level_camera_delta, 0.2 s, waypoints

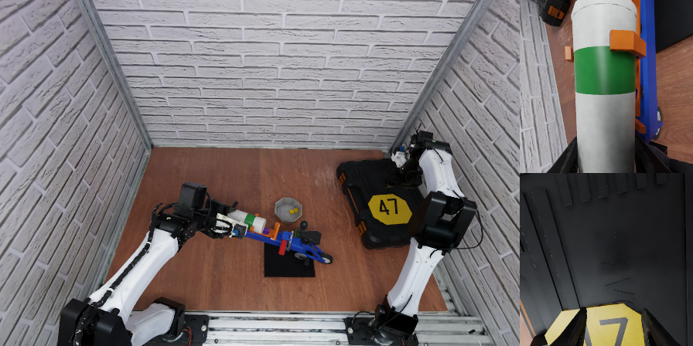R 515 765 566, 2 98 20, 100 0 -9, 50. L -80 719 402, 57 68 47, -24 68 -69, 47. Camera 891, 1 78 63, 100 -2 0

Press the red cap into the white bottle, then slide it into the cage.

R500500500500500500501 L495499505501493503456
